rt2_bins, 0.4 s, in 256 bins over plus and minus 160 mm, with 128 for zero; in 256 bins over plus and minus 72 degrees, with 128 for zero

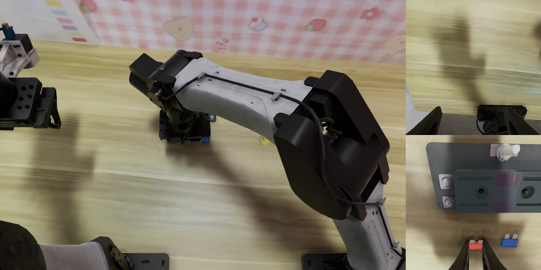R 277 98 13, -1 -2 -100, 2 -100 2, 17. L 237 347 190, 0 1 -100, 0 -100 -1, 76. Camera 43 61 622, 37 0 -93, 0 -100 0

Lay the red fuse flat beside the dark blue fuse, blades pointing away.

0 128 128 128 128 128 128 173 128 128 128 128 128 128 51
